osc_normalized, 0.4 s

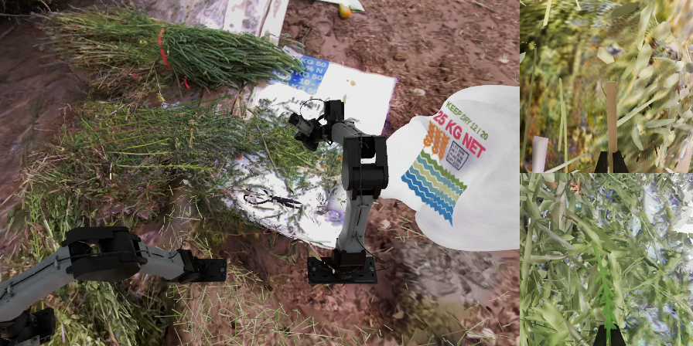R 472 -117 52, 39 60 -70, 90 -40 16, 5. L -186 556 131, -19 8 -98, -41 90 15, 5. Camera -190 10 976, 48 1 -88, 0 -100 -2

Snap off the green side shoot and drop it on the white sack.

[0.001, 0.000, 0.003, 0.000, 0.000, 0.000, 0.13, -0.002, 0.003, 0.006, 0.002, 0.004, 0.000, 0.55]
